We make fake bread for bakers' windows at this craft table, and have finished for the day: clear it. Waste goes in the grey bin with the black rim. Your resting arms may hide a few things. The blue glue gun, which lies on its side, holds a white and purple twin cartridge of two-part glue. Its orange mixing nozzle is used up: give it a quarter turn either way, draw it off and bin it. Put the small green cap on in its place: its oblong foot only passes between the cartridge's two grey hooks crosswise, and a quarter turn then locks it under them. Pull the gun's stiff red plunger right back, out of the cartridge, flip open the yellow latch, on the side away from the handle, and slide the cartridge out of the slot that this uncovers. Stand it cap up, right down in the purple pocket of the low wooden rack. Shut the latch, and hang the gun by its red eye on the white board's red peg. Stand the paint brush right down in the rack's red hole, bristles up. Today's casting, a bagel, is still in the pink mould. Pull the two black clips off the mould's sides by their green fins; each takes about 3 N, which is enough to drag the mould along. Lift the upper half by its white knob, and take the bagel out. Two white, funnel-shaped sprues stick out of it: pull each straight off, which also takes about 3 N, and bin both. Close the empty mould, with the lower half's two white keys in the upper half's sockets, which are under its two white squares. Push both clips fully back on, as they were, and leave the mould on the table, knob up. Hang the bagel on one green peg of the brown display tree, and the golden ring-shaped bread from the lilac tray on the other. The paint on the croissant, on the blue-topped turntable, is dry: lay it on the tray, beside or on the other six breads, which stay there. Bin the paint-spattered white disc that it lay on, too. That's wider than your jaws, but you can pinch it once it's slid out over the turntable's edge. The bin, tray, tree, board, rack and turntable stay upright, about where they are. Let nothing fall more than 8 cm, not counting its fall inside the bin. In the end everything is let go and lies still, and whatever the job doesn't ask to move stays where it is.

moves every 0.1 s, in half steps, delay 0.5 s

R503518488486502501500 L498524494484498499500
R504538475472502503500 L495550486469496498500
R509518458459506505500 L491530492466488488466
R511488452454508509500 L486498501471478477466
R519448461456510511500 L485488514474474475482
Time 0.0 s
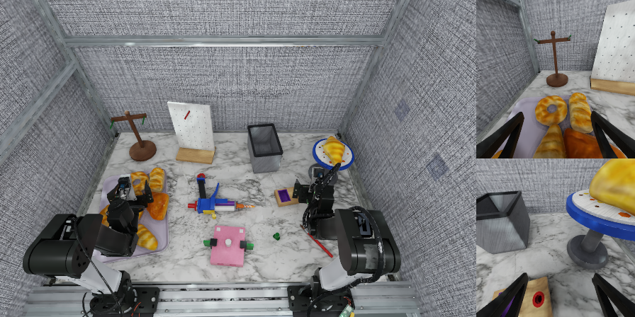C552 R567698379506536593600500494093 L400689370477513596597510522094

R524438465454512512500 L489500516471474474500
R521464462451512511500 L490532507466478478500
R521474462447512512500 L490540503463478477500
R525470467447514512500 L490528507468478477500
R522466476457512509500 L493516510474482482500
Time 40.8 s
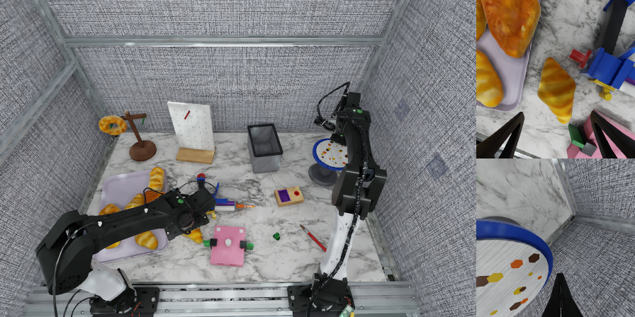C552 R604676415533583546546444568000 L452703336485594531590500543092

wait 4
L500514510504500499500
L501528522509500498500
L493546520510500503500
L482558513506502508500
L480556510503502510500
L484536509503502508500
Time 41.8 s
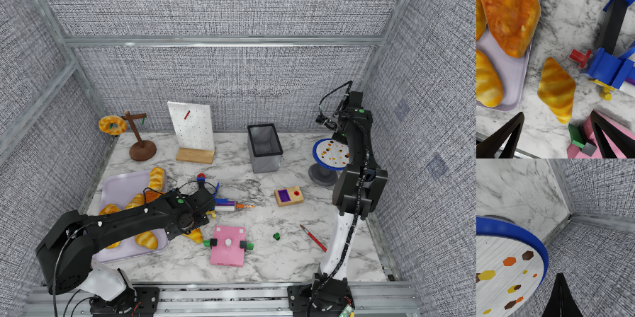C552 R605675416534582547546442567000 L453703336486594531590499543092

L488528511504500505500
L487526510505500504500
L485530506504500505500
L482532503502500506500
L485526504502500506500
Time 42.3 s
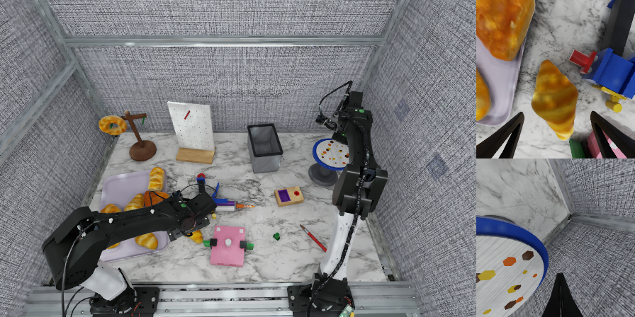C552 R605675416534582547546442567000 L452710338484592535591499542092

L485526504502500506500
L485526504502502506500
L484526502500502507500
L484522499500500507500
L486516498
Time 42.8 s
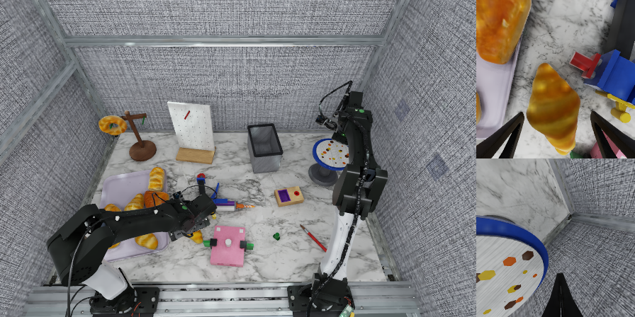C552 R605675416534582547546442567000 L452713340484592537590498543092

L485514496
L486512495
L485512494
L486510495
L490506497500500503460
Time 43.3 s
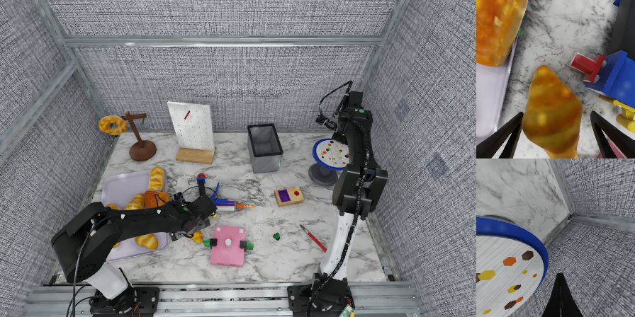C552 R605675416534582547546442567000 L451716341483591539591499542092

L494502499498500501460
L497502500500502500460
L500500500500502500460
L500500500500500500460
L500500500500500500460
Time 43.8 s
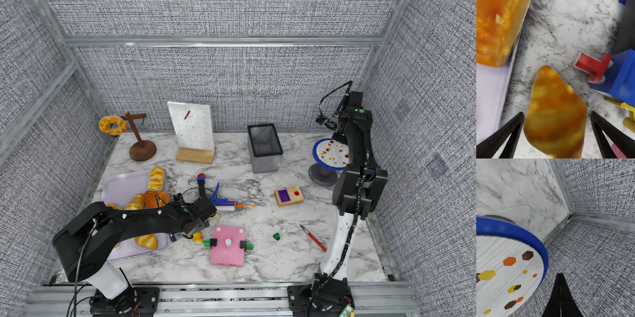C552 R605675416534582547546442567000 L450717341482591538590500543075

hold
hold
hold
hold
L496488495498500501490
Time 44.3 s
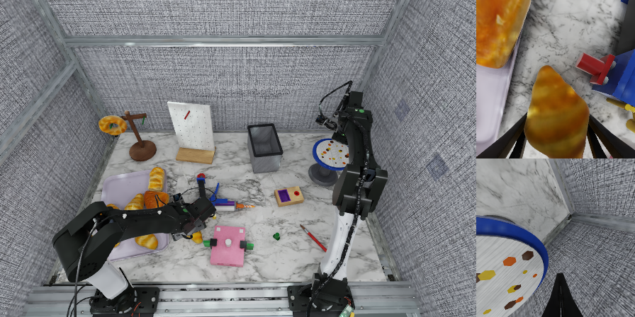C552 R605675416534582547546442567000 L450717341482590539591500542073

L494478492495500504490
L486458485492500506490
L480438480490500510490
L495408496498500501490
L511388514506498491490
L487408532508488491490
L456434538505478494490
L437464532499476498490
L432474533499474498490
L437474539502474496490
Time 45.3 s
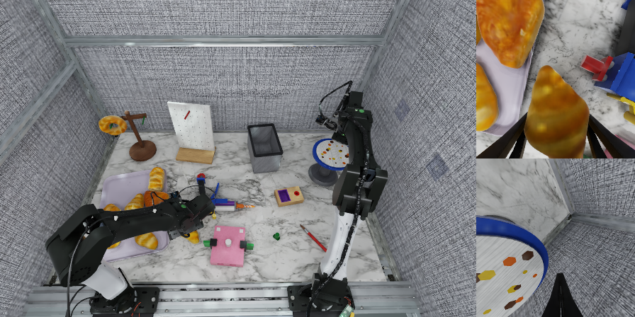C552 R605675416534582547546442567000 L448708340479591536591504542073

L437474546504472495490
L462476536504482495490
L463480535504484495490
L456486538502482496490
L440488547502474496490
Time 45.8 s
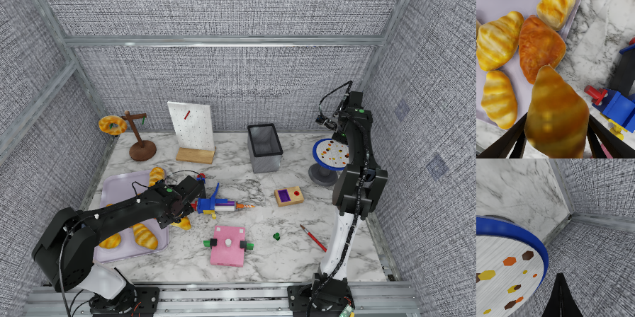C552 R605675416534582547546442568000 L436702347473591533581503558073

L459488538502480496490
L463486540504482495490
L457486542504480495490
L442486553504474495490
L458488541504480495490
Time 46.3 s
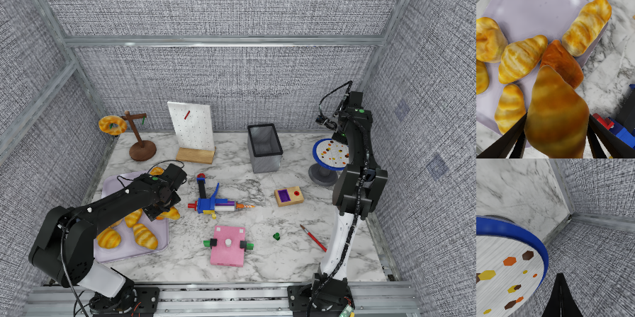C552 R605675416534582547546443568000 L422700354468590528569502572073

L460488537502482496490
L454488539502478496490
L441486548502472496490
L427488549502466496490
L428488544502466496490
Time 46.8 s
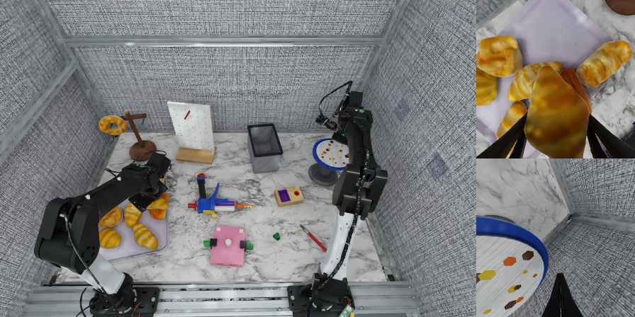C552 R605675416534582547546443568000 L410700361463590522555502583073

L434490539500468497490
L437490542503470498490
L437488546503470498490
L434488552506470498490
L454488539504478499490
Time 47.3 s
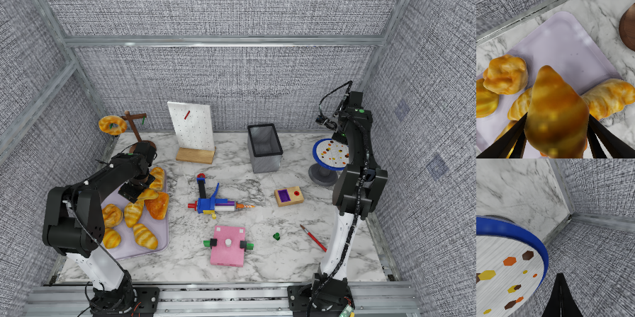C552 R605675416534582547546443568000 L397700369460590515540502592073

L467504527504482499490
L479520518503486498490
L486536515502490499490
L492544516504492499490
L498528517507494500490
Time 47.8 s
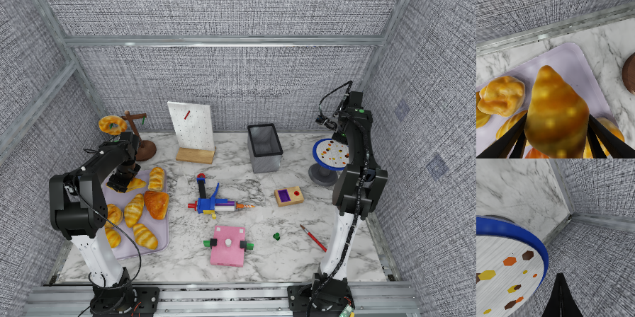C552 R605675416534582547546443568000 L382700378458590509521501598073

L500530510507496500490
L500532507
L502536506
L502528506
L502524509
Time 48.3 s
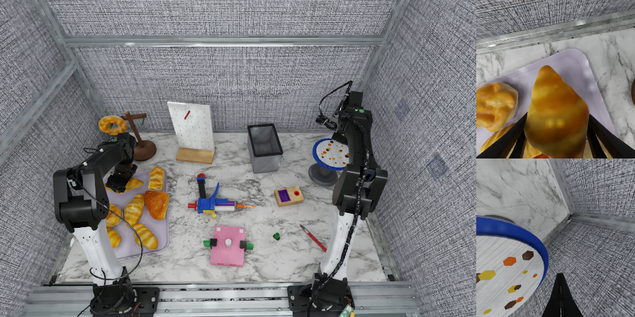C552 R605675416534582547546443568000 L380707379458591505517502599073

L502520509
L500522507
L501524504
L502524503
L501520504
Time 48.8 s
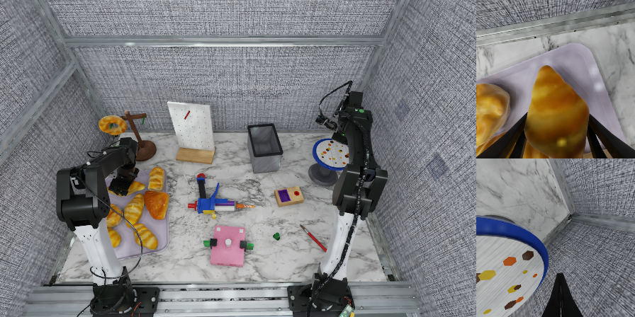C552 R605675416534582547546443568000 L380712379458590506517501599073

L501514504
L501510504
L502506503
L502506503
L503506500
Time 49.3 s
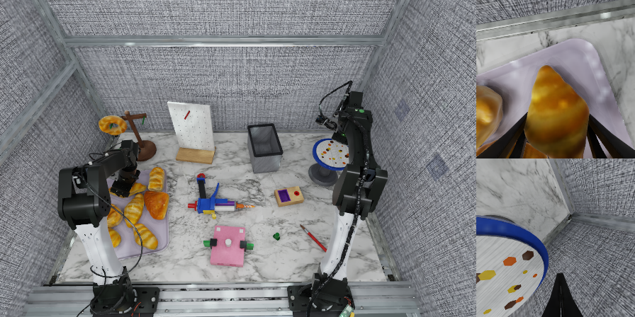C552 R605675416534582547546443568000 L380715379458590506517501599073

L503506500
L503506500
L503504500
L503504500
hold
hold
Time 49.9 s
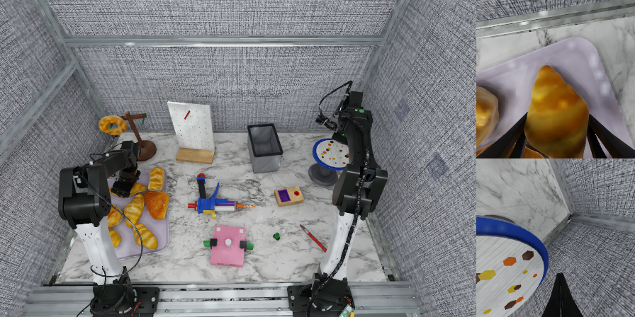C552 R605675416534582547546443568000 L380716380458590507516500599073

hold
R500510503 L500500500497500500516
R500522503502500499500 L500500500497500500516
R498536501 L500500500499500498514
R498546497500502500500 L501496502
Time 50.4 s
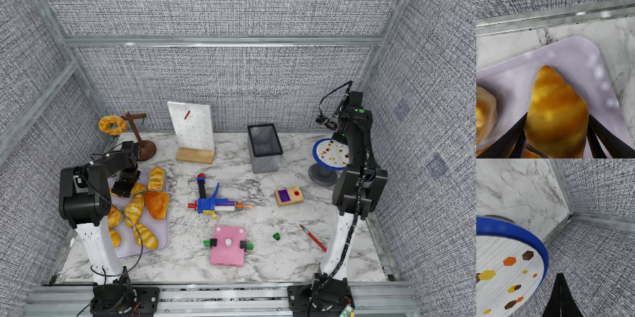C552 R605675416534582547546443568000 L380717380458590507515499599073

R499518498 L511470484492500499500
R501488504509502498500 L522448466484500499500
R499488498 L519446466486498498500
R499492496 L523428491500504500500
R498494497 L523410518513510500500
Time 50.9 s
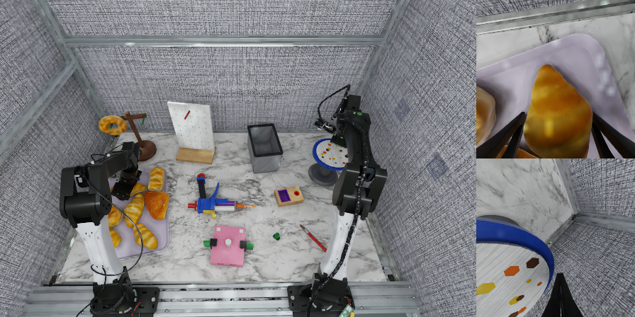C552 R605683415533584543547446570000 L380718379458591506515501599087

R498498497 L525392541524516502500
R498498494 L521404542523514501500
R498502494 L531424519520526500500
R496508491 L543444498517538500500
R496506488 L557456483516550498500
